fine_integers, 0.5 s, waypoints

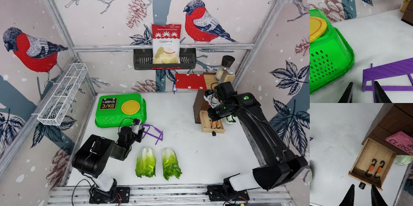R 317 -238 267, 43 3 -90, 36 -92 14, 27. L 362 159 67, 81 -43 -40, -47 -88 0, 31. Camera -130 67 884, 66 0 -75, -2 -100 -1
31666,-23769,26713,29503,6006,6757,2654,36217,15915,6702,23569,-5854,15436,3082

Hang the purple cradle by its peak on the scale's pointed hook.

31666,-23769,26714,29502,6005,6771,2639,37613,15004,5826,23640,-5922,15450,3022
